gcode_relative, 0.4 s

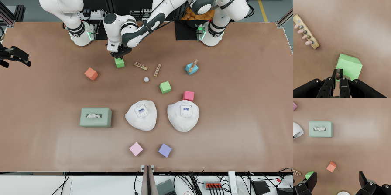R 545 -515 515, -3 4 -100, 4 -100 -4, 89. L 225 -183 92, 1 1 -100, 51 -86 0, 10. Camera 872 2 1065, -32 0 -95, 0 100 0

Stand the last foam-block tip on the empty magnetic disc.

T2 G91 G1 X6.1 Y43.3 Z-5.5 A0.1 B0.0 C11.9 S0.3
